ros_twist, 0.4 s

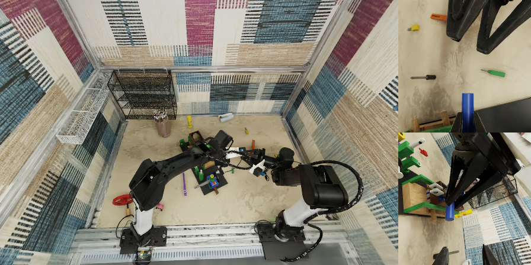R 318 -174 162, 40 92 -5, 37 -11 92, 35. L 322 -89 154, 36 -49 -79, -92 -6 -38, 11. Camera -111 61 889, 62 -2 -78, -3 -100 0

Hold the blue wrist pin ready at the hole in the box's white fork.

right_twist: {linear: {x: -0.001, y: 0.017, z: -0.022}, angular: {x: 0.00, y: 0.03, z: 0.05}}
right_gripper: {position: 0.036}
left_twist: {linear: {x: 0.000, y: 0.000, z: 0.000}, angular: {x: 0.00, y: 0.00, z: 0.00}}
left_gripper: {position: 0.000}
